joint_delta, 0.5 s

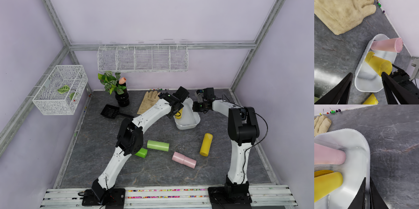R joints 5 124 87 -19 -15 4, 525 -214 49, 51 31 -80, 17 -95 -26, 4. L joints -44 136 132 -59 -16 -81, 441 -55 137, 51 -10 -86, 55 -73 41, 63. Camera -124 51 872, 64 -1 -77, -1 -100 0

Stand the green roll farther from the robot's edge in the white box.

R500500500500500500496 L543402345401652338499
